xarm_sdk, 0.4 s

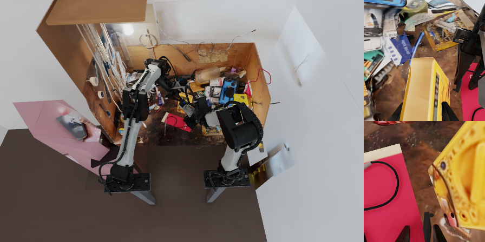R 326 -61 16, 44 49 -75, 73 -69 -3, 25. L 418 -46 88, -29 -71 -65, -93 36 2, 39. Camera -193 -33 889, 50 0 -87, -4 -100 -2
right.set_servo_cartesian([325.9, -60.6, 15.7, -177.7, -41.0, 45.1])
right.set_gripper_position(228)
left.set_servo_cartesian([418.1, -45.8, 87.8, 178.4, -49.7, -110.0])
left.set_gripper_position(349)

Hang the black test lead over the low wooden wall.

right.set_servo_cartesian([328.9, -62.3, 14.5, -179.3, -41.0, 44.3])
right.set_gripper_position(229)
left.set_servo_cartesian([418.2, -45.7, 87.9, 178.5, -49.6, -110.1])
left.set_gripper_position(292)
